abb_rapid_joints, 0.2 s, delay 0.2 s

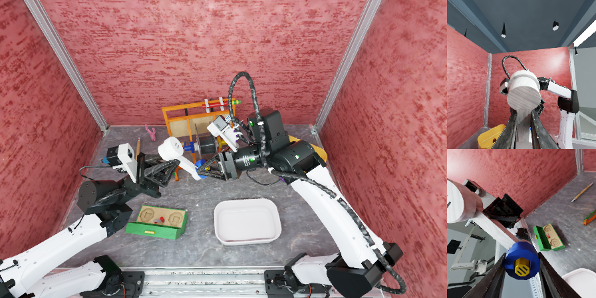R joints 33 76 95 -53 -53 14, 190 -17 414, -1 94 -35, 74 -23 -63, 46. L joints -39 58 40 59 32 -26, 179 49 467, 17 -82 54, -98 -19 2, 18. Camera -131 -60 883, 63 -1 -77, -1 -100 0
T_ROB_R: MoveAbsJ [32.9,75.9,94.7,-52.8,-52.8,14.3], vmax, fine, tool0;
T_ROB_R: g_MoveTo 45.7;
T_ROB_L: MoveAbsJ [-38.9,58.0,40.1,58.6,32.5,-25.7], vmax, fine, tool0;
T_ROB_L: g_MoveTo 18.0;

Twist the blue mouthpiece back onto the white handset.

T_ROB_R: MoveAbsJ [35.1,76.5,96.9,-56.3,-47.3,31.7], vmax, fine, tool0;
T_ROB_R: g_MoveTo 33.1;
T_ROB_L: MoveAbsJ [-38.9,58.1,40.4,59.2,32.5,-25.6], vmax, fine, tool0;
T_ROB_L: g_MoveTo 2.9;
